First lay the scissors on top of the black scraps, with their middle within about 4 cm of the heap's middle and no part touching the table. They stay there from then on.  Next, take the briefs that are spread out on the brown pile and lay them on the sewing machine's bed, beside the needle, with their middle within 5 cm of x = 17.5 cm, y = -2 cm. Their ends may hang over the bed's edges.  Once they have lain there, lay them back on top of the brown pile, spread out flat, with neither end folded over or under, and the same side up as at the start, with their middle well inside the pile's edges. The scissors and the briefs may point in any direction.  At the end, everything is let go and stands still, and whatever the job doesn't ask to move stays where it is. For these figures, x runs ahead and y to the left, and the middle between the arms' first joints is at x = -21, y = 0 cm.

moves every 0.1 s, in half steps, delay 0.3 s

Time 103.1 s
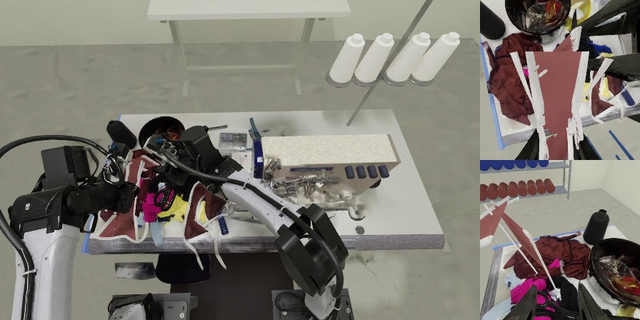C562 R443655328410539522523499597038 L432647307511587548598500479032

R519470483503498542500 L477492516506554502490
R513478485499498540500 L481490515508556503490
R509504491494498530500 L485488517510552503490
R508528495487498521500 L489488515510546501490
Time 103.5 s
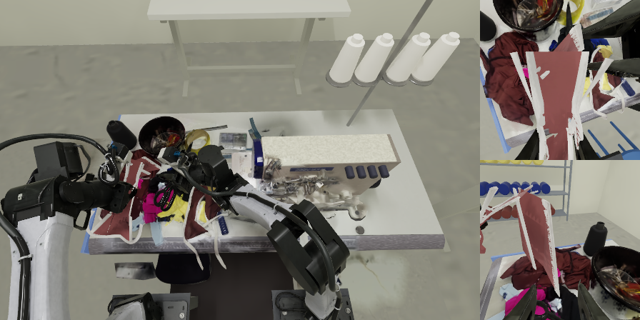C562 R445655325403512523523495597038 L429649308519589542593497464032

R508528499487498511500 L489490515510542501490
R508516499490498505500 L487492515510540501490
R508506499494500502500 L485492515510540501490
R508504499 L489492511508530501490
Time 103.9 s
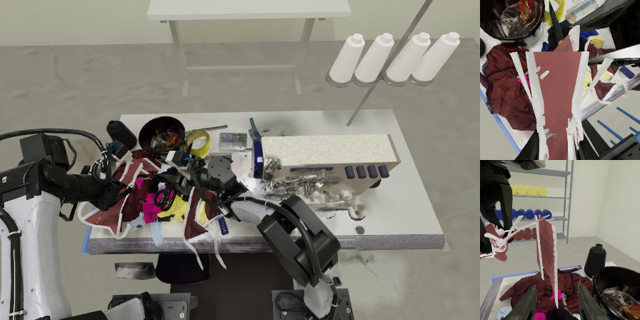C562 R445655324403496522523498597038 L427648309529588537583496444032

R508506501 L493492509508520501490
R508506501 L496492504508510499490
R506504502 L496492504506506500490
R506502502 L496494502
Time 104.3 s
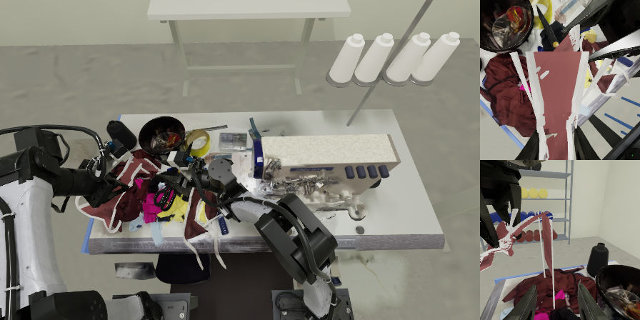C562 R445655324403495522522500598038 L426648311534588534574498432032

R504500502 L496496502
L496498500
hold
hold
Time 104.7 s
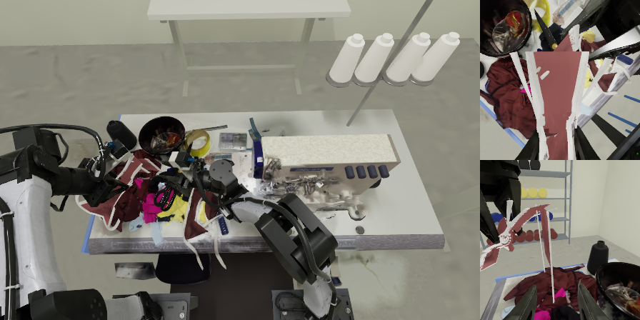C562 R446656324403496522522501597038 L426647312534587534572499431032

hold
hold
hold
hold
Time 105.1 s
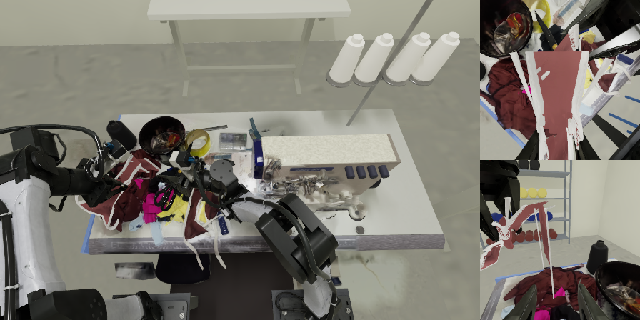C562 R446656324403496523523501597038 L425647312535587535572499430032

R497496510
R493494518
R487494523
R479490523
R475486518
R473484514
R477486510
R476488508
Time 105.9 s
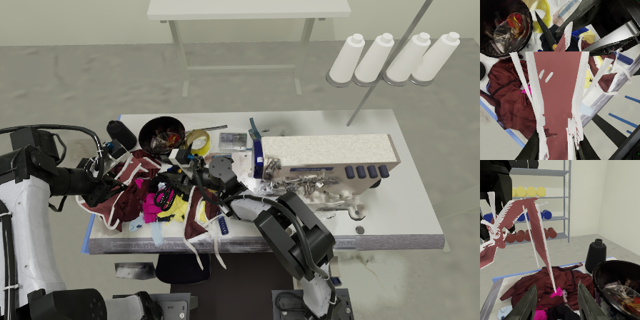C562 R445656327403497523523501597038 L425647312535587535572499430032

R474488508
R474486508
R472486506
R468486506
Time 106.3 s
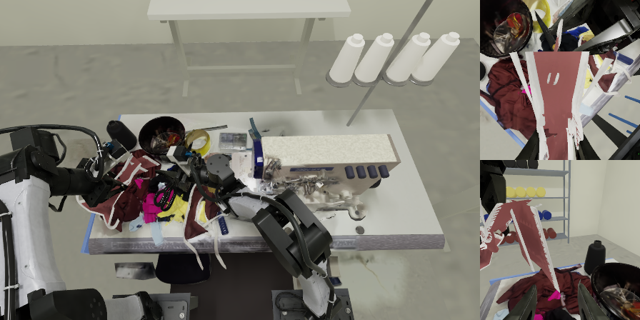C562 R444656329403496523523501597038 L425647312535587535572499430032

R468488504
R472488500
R476488498
R480488497
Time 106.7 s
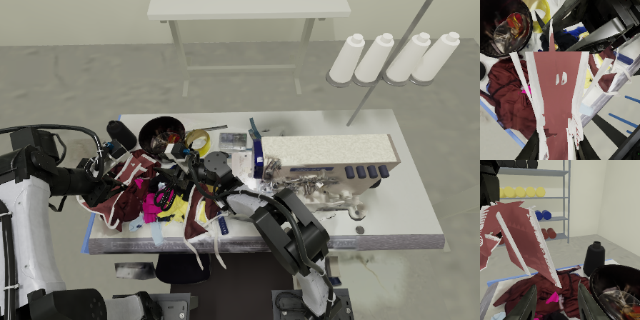C562 R442656330403496523523501597038 L425647312535587535572499430032

R480488499
R480488499
R484490497
R492496499
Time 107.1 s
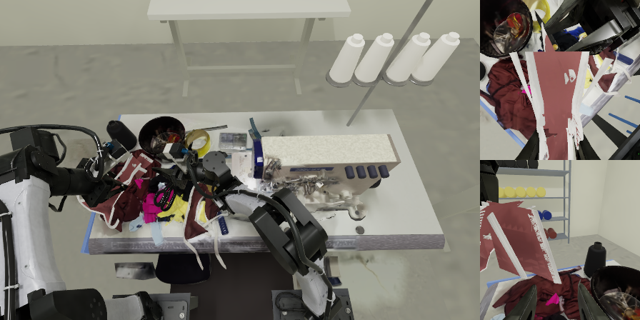C562 R441656330403496523523501597038 L425647312535587535572499430032

hold
hold
hold
hold
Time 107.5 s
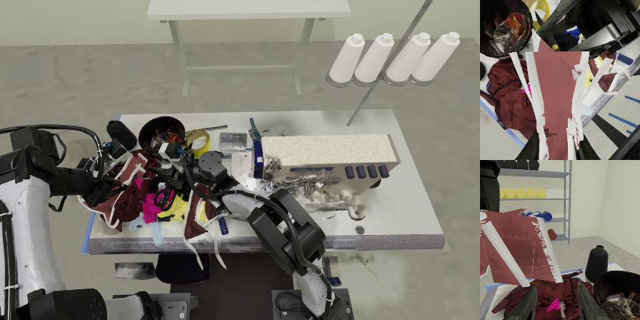C562 R439654330403495522522501597038 L425647312535587535572499430032

hold
hold
hold
hold
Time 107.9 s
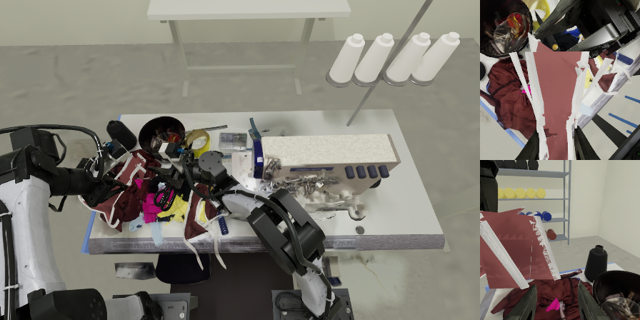C562 R439654330403495523523501597038 L425647312535587535572499430032

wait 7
R512498495
R525498490
R527496486498498500514
R527490484498498500514
R523474484500498502520
R523464484502500504514
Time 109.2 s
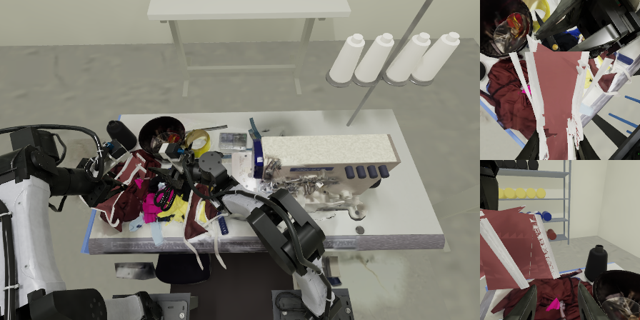C562 R439656329403496523523501597041 L425647312535587535572499430032

R523462484502500504520
R523464484502500502514
R517468487502500502515
R513470487502500502508
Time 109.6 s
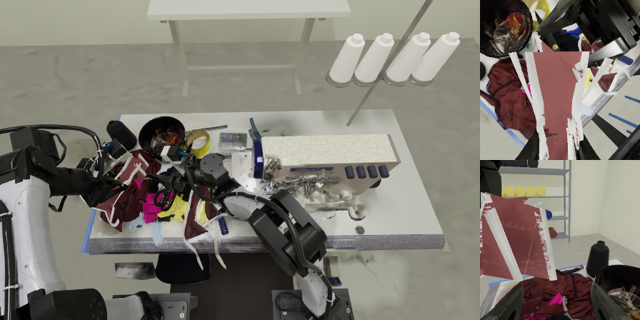C562 R441656328403497523523502597071 L425647312535587535572499430031

R505474490 L504500498502490500490
R499476492 L508500495502480500490
R493474492 L513500489500472500490
R488470493 L519500483498468500490
